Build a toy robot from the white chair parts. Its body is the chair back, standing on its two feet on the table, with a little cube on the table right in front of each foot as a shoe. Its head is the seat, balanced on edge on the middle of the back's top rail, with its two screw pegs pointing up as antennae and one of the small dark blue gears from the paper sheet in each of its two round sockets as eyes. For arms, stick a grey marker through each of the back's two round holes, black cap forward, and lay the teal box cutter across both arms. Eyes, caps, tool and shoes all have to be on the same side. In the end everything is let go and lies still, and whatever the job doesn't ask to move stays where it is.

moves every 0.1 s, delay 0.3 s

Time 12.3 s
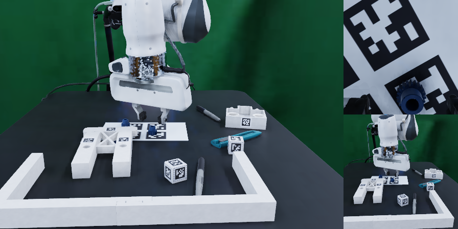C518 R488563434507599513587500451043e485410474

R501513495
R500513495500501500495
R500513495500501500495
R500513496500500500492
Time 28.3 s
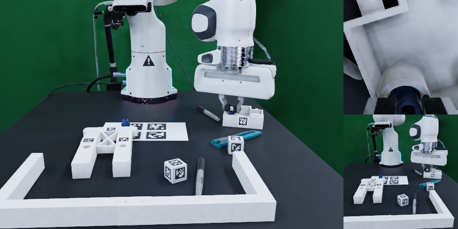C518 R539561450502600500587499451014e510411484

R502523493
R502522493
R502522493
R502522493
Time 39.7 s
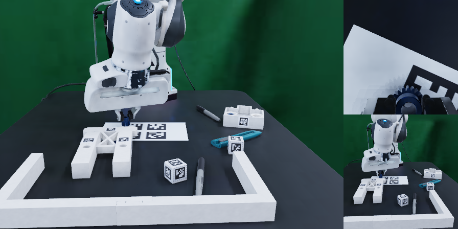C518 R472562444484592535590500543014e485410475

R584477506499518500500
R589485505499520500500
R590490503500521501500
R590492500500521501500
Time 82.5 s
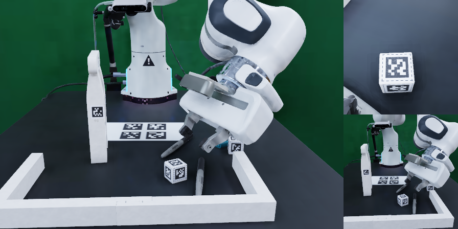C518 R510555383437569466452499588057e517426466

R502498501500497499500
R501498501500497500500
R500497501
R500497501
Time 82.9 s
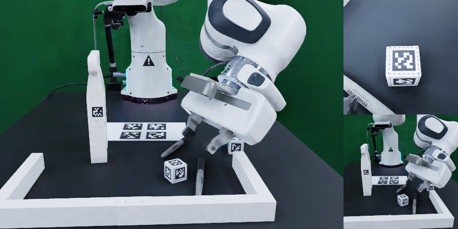C518 R511555383438570466451500587057e516426466

R499497501
R499497502
R499497502
R500498503
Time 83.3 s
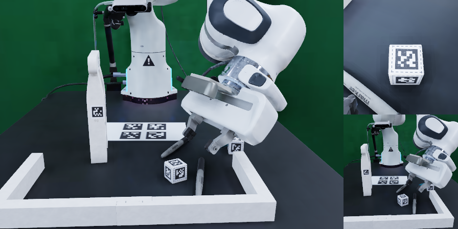C518 R511555383438570464449499586057e516426466

R500499503
R500499503
hold
hold
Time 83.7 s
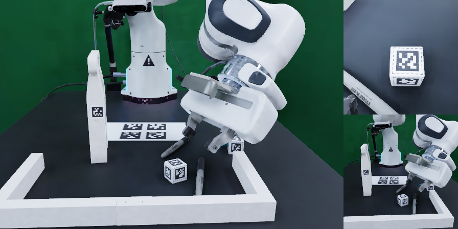C518 R511555383439570464449499586057e516425466

hold
hold
hold
R498503498
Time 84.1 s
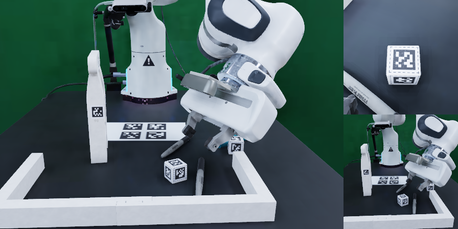C518 R511555384439570464449499586057e515425466

R497504497
R492510494
R488515492
R483523488
R479529485
R479532484
R481532482
R487528482
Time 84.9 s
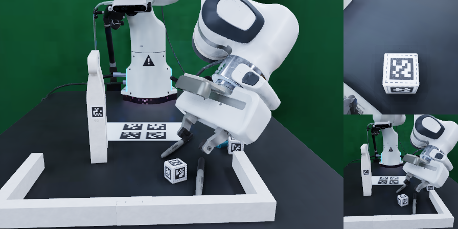C518 R507557383439571464449500586057e515426464

R492523483
R496518485
R498514487
R499512488
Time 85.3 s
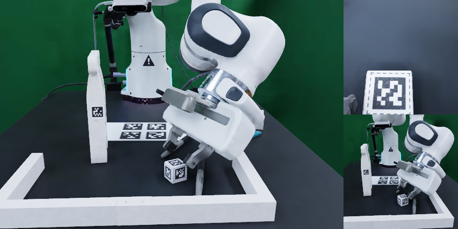C518 R502563381439571465450499586057e515430461

R499511489
R499510489499500501495
R499510490499500501495
R498511490499500501492
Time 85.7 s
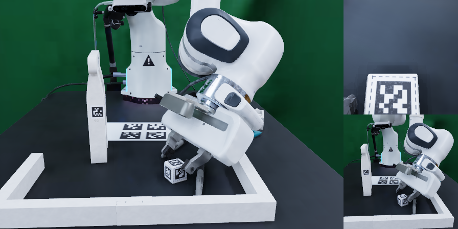C518 R502563380439571465450499586057e515431460

R499510491499500501492
R499509494499500501492
R500505497499500500492
R501501499500500500492
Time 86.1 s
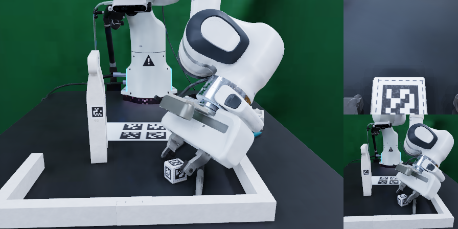C518 R501565378439571465450500586047e516432459

R501497501500500500492
R501496501500500500492
R501496502500500500492
R501496503500500500492
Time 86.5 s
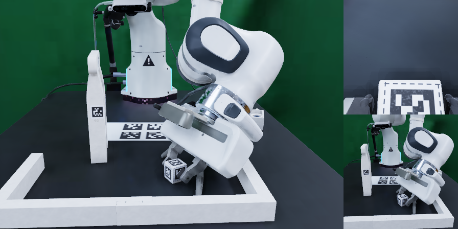C518 R501567377439571464450500586035e517435457

R501496503500500500492
R500497503500500500495
R499497503500500500495
R499497503500501500506
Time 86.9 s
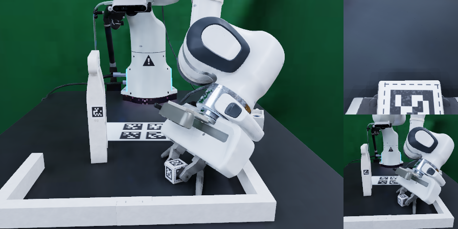C518 R501567377439570464449500586029e517435457

R499497503
R499497503
R499497503
R500497503
R500498502
hold
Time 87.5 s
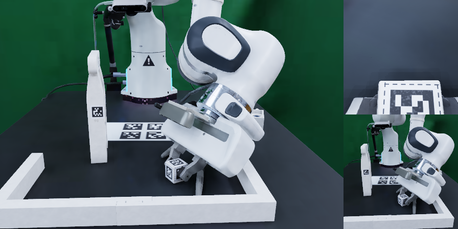C518 R501566377439570464449500586029e517434458

hold
hold
hold
hold
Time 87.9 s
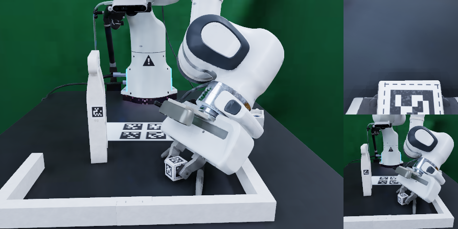C518 R501566378439570464450500586029e517434458

R501497500
R500493500
R499483501
R497474503501501499500
R489469512501505499500
R480467521502509499500
R466476536503515499500
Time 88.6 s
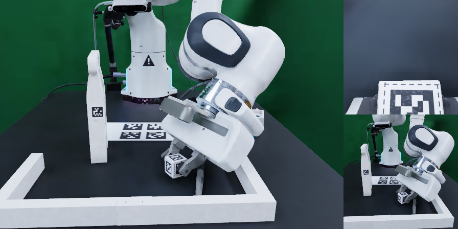C518 R501563377438570464450501587029e516431460

R455486546503520499500
R449500547502521498500
R448510544501522498500
R455518530500518497500
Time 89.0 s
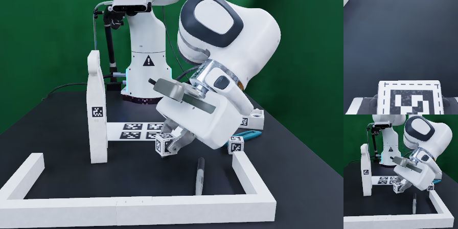C518 R493555385433569472462501592029e511425463

R462522518499514498500
R474522504499508497500
R482523495498504498500
R489522490
